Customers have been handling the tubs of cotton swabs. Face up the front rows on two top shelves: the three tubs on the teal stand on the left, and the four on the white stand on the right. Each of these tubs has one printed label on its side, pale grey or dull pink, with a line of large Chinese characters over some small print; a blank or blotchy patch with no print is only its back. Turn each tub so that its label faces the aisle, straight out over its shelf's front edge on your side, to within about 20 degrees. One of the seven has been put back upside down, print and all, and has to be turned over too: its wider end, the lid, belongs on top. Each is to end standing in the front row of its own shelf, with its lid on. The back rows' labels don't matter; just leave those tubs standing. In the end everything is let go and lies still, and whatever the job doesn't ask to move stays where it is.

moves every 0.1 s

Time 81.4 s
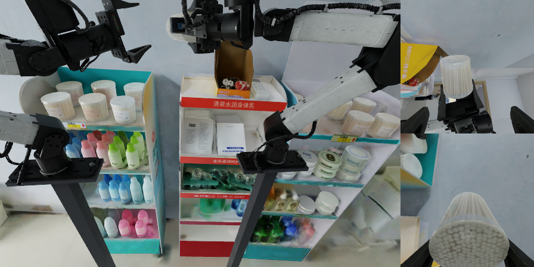C535 R493516404437513576496401513077 L462516393569480569478403493094

R540504502490509490490 L498522499498500504500
R544507503489510488490 L500524502497499505500
R535508502491508490490 L500524502496499505500
R538509502491508490490 L499521502497499504500
R540510502490509489490 L500521502497499504500
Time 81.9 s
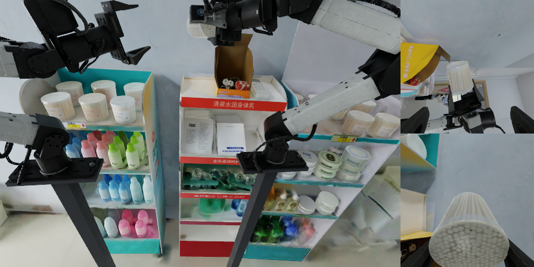C535 R506513405445522581494403523077 L462517393569480569478403494094

R546507502488510489490 L500518502497499504500
R537506501491508491490 L499510501499499503500
R538507500489509492490 L498505501
R539510499488510492490 L499505501
R544507500486512494490 L500506501
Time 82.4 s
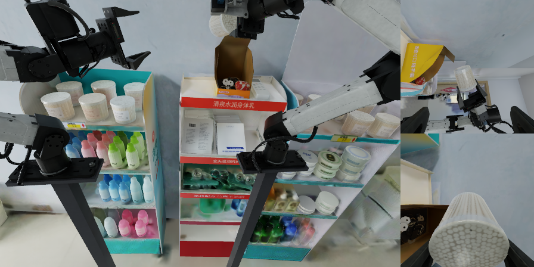C535 R523509407459533585495406534077 L462521393570483569481402495094

R546506499484513498490 L500505501
R546509498482514501490 L500503501
R530513496485508500490
R523515494484507503490
R520515493484508506490
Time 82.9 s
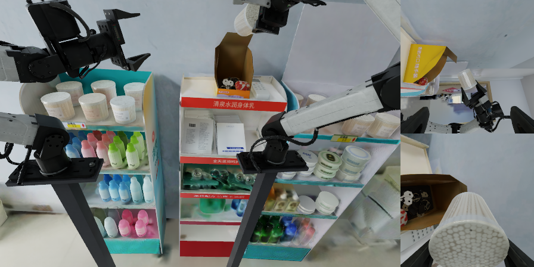C535 R540507408475543587510412546077 L462522393570484570482402495094

R522512494483511510490
R521510495484512513490
R516512495484511515490
R511514495485510517490
R507513495486509518490
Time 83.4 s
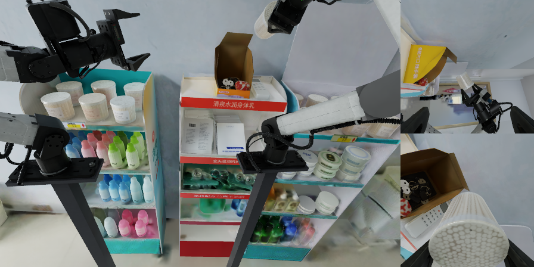C535 R553508408491550586539422549077 L462522393569484570482402495094

R505512495486508520490
R504510496487509521490
R502511497488508521490
R499513500488507522490
R500514501488508522490
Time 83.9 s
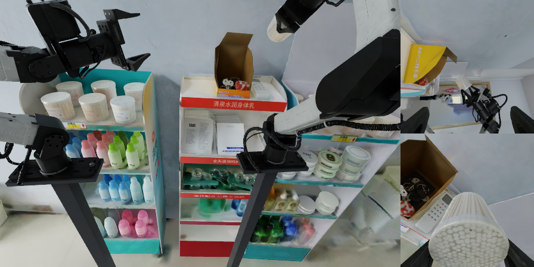C535 R562508407501555584567438540077 L462522393569484570482402495094

R502513502489509523490
R502513502490509523490
R505513501491511523490
R505514502491511523490
R508514502492512522490
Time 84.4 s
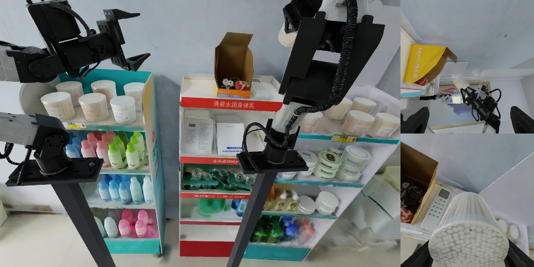C535 R570510406510560579587456522077 L462522393569484570482402495094

R510515503493513522490
R514517503493515521490
R516518503493515520490
R521520503493517518490
R525523503493518516490
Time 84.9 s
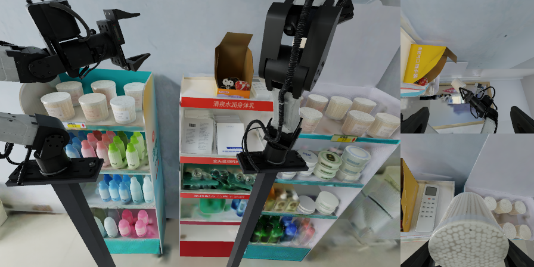C535 R581513406521566572596472498077 L462522393569484570482402495094

R529526503493519514490
R534530503493521511490
R527526504494515509490
R531524506495516506490
R536522506496518504490
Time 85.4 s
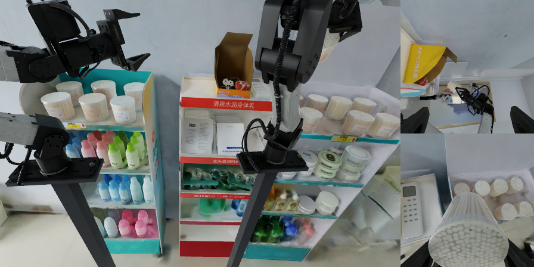C535 R592520405532572561595479475077 L462522393569484570482402495094

R532521506496515503490
R536523506496516503490
R539525506497518503490
R535524506497516503490
R536527506497516504490
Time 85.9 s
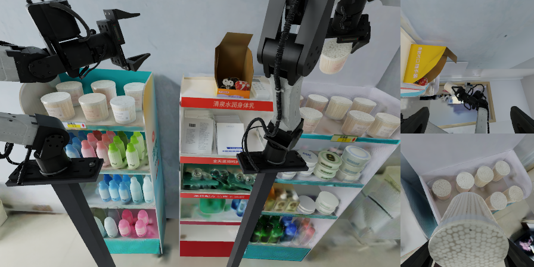C535 R605527406543576549587479456077 L462522393569484570482402495094

R537530507497517506490
R534529506497516506490
R533535507497516509490
R532538507496516511490
R528537506497514512490
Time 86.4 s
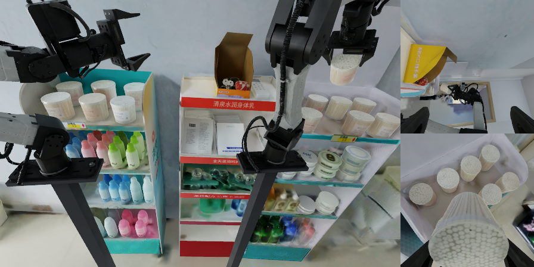C535 R616535407547580538578483440077 L462522393569484570482402495094

R525542507496513515490
R521544506495513516490
R516541506495510515490
R512539505495509515490
R509534504496508514490
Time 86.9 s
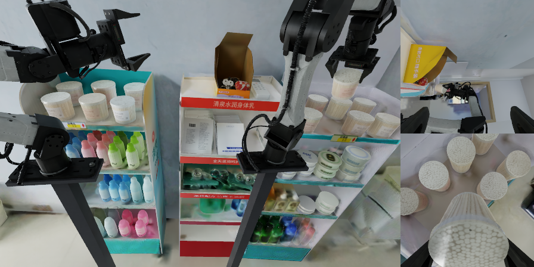C535 R625547409539588527569491429077 L462522393569484570482402495094

R508531504496507513490
R506527504497506512490
R504521504497505511490
R503516504498504509490
R502514504498503508490
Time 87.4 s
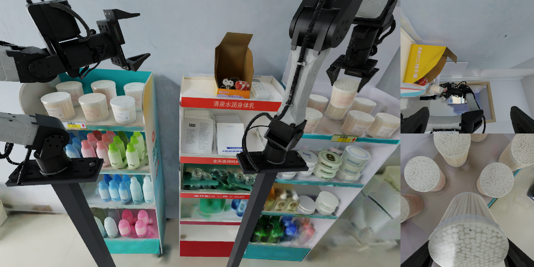C535 R629555410532593520563495423077 L462522393569484570482402495094

R500516503498502509490
R500516502497502509490
R500517502497502509490
R497515502498501509490
R495513501498500508490
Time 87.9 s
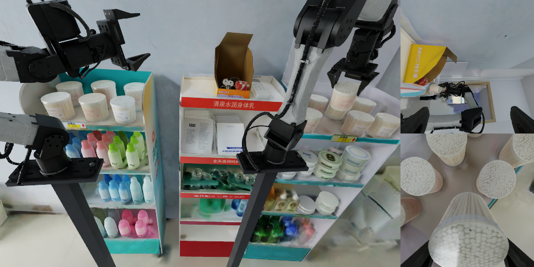C535 R631558410529594518560497420077 L462522393569484570482402495094

R495510501498499507490
R494509501498499507490
R494509501498499507490
R493510501498499507490
R492510499498499507490
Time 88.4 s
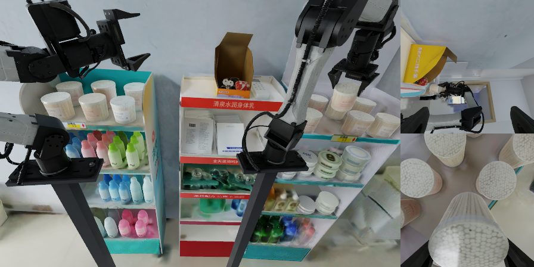C535 R632558411529594518560497420077 L462522393569484570482402495094

R491507499498499506490
R492504498499499504490
R494502499
R497501500
R498501500
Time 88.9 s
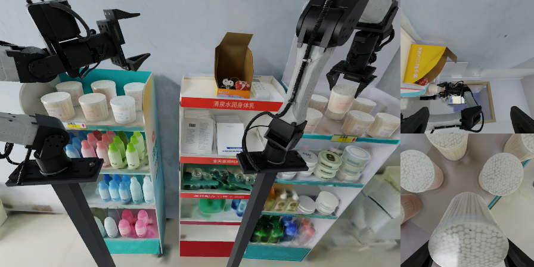C535 R630560410524596516561499420077 L462522393569484570482402495094

hold
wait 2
R500510501497500504506
R501520501494500508500
R503532502492500511500
R504537502491500512500
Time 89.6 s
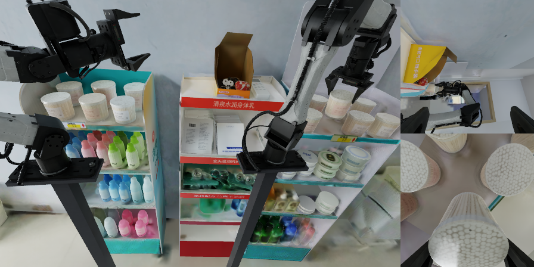C535 R631567411516598511561499421077 L462522393569484570482402495094

R503535502492500511500
R504530503493500509500
R504526503494500508500
R503524502495500507500
R501521501495500506500
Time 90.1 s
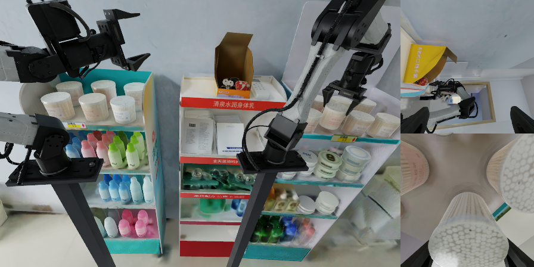C535 R632579412504600503561499421077 L462522393569484570482402495094

R499518500496500506500
R500513500497500504500
R499510499498500503500
R499506499498500502518
R499504499499500502518
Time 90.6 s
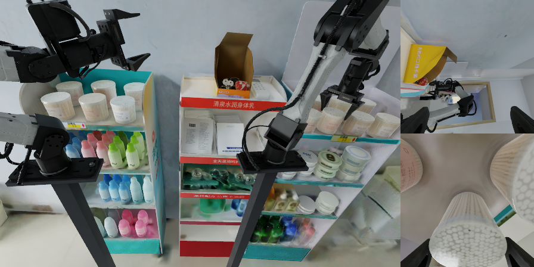C535 R632583412501600500561500421087 L462522393569484570482402495094

R499504499499500502512
R498505499
R498505498
R498505498
R498496498500500499500
R499486499502500497500
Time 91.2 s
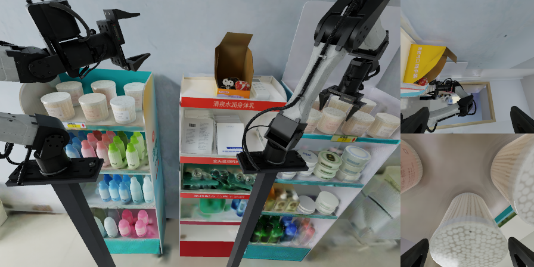C535 R633583413500600500561500421093 L462522393569484570482402495094

R499470499505500492500
R499455499508500488500
R498439494509499486500
R498432489509498487500
R497436480507498490500
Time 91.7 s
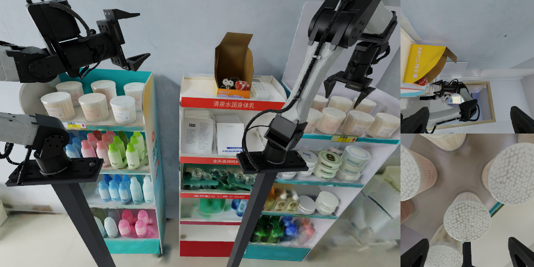C535 R634567412513599509561499420093 L462522393569484570482402495094

R496443472506499492500
R492457472504499495500
R490466478503498496500
R491478488502497498500
R492486493501497498500
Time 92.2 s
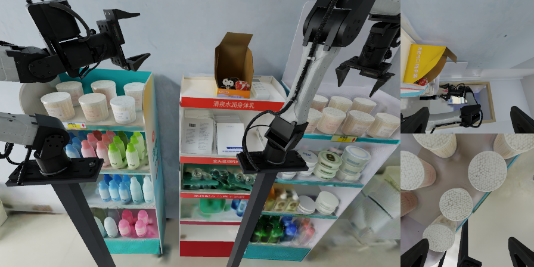C535 R634555405518597514559500419093 L462522393569484570482402495094

R494490495501497498500
R495490496501498498500
R495490496501498497500
R496490496501498497500
R497490497501499497500
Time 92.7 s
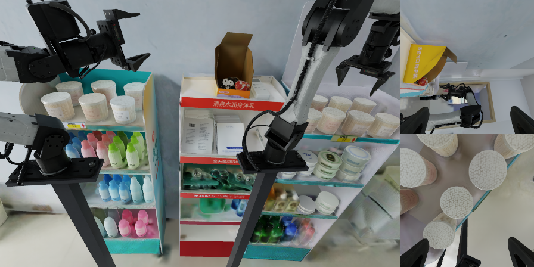C535 R633553404519597514560500420093 L462522393569484570482402495094

R497494498
R499498499
hold
hold
hold
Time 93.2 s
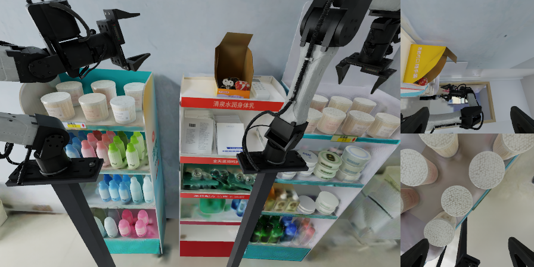C535 R632552404520597515561500421093 L462522393569484570482402495094

hold
hold
hold
hold
hold
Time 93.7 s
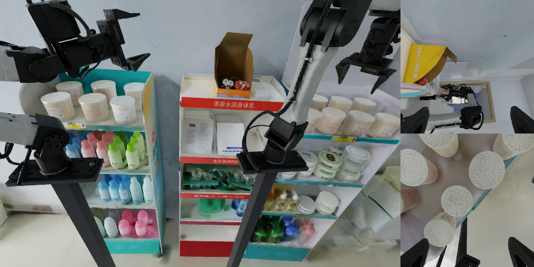C535 R632552404520597515561500421093 L462522393569484570482402495094

hold
hold
hold
hold
hold
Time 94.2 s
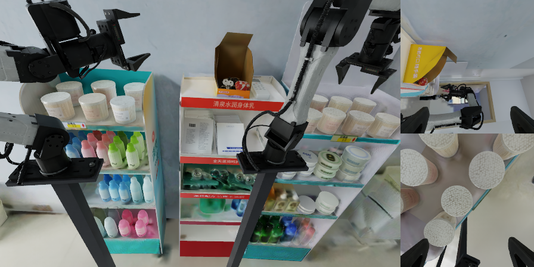C535 R632552404520597515561500421093 L462522393569484570482402495094

done
